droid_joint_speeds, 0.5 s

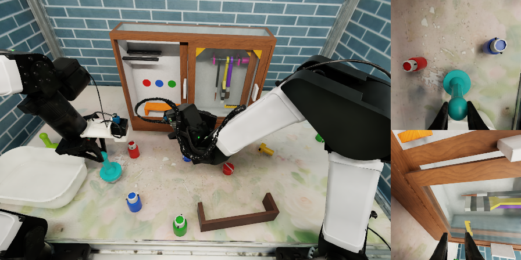R joints 53 111 54 25 62 -51, 375 -56 123, 94 -23 -25, 20 -22 95, 21. L joints -11 73 54 -64 15 76, 208 217 130, 7 -28 -96, -100 -4 -6, 25. Camera -118 -12 522, 74 -2 -68, 1 -100 3

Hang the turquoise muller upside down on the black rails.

[0.00, -0.23, 0.12, -0.63, -0.22, 0.92, 0.76, 0.35, -0.23, -0.20, 0.46, 0.47, 0.22, 1.00]
